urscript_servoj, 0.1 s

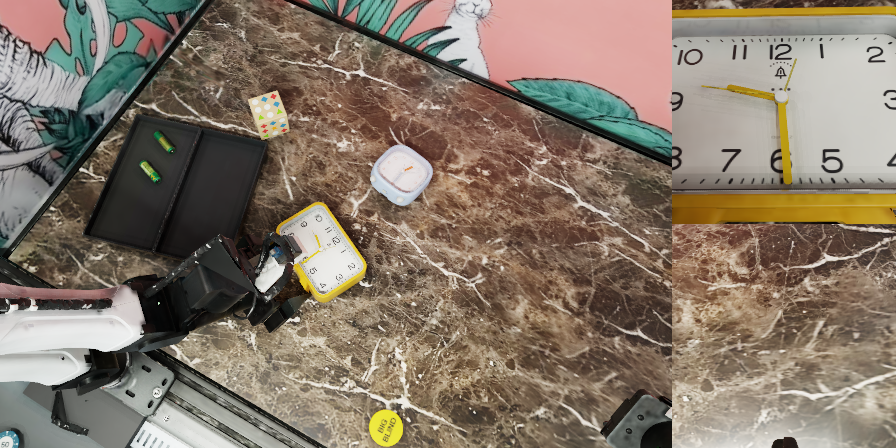R joints -8 65 57 -53 -1 0, 279 -334 185, 48 -5 -87, -11 -99 0, 0. L joints -38 79 12 26 -8 -6, 247 135 27, 66 -36 -67, -48 -88 0, 95. Camera 134 -11 753, 29 15 -94, 47 -88 0
servoj([-0.1375, 1.1390, 1.0026, -0.9260, -0.0097, -0.0081]) # right
rq_move(255) # right
servoj([-0.6626, 1.3854, 0.2071, 0.4510, -0.1358, -0.1017]) # left
rq_move(4) # left

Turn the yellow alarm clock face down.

servoj([-0.6599, 1.4124, 0.2110, 0.4789, -0.1324, -0.0993]) # left
rq_move(1) # left
